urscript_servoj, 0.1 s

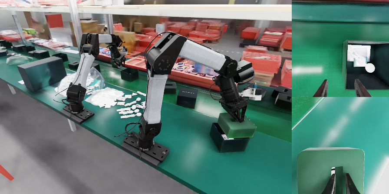R joints -42 96 73 -47 23 2, 238 -530 132, -1 -50 -87, -74 -58 35, 18. L joints 17 136 127 -59 9 15, 535 363 99, 39 -4 -92, -1 -100 4, 45. Camera -393 -500 545, 71 48 -52, 55 -83 -1
servoj([-0.7251, 1.6776, 1.2813, -0.8205, 0.3962, 0.0311]) # right
rq_move(205) # right
servoj([0.2905, 2.3803, 2.2102, -1.0279, 0.1549, 0.2543]) # left
rq_move(133) # left

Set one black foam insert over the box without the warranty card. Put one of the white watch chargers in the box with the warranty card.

servoj([-0.7277, 1.7049, 1.2335, -0.8311, 0.3738, 0.0245]) # right
rq_move(202) # right
servoj([0.2925, 2.3889, 2.2231, -1.0398, 0.2002, 0.2772]) # left
rq_move(130) # left
